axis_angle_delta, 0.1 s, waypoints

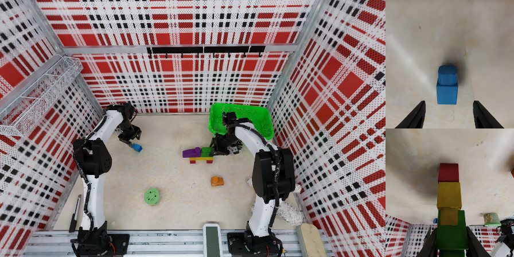R 372 -159 112, 2 54 -84, -100 0 -3, 32. L 469 272 65, -1 -1 -100, 89 -46 -1, 56. Camera -52 -69 805, 64 0 -77, -1 -100 -1

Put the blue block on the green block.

right position: 0.2 -0.4 -0.7; rotation: -0.99 -0.02 0.15 1.0; gripper: 0.0
left position: -0.1 0.0 -0.1; rotation: 0.22 -0.03 -0.98 0.7; gripper: 5.8
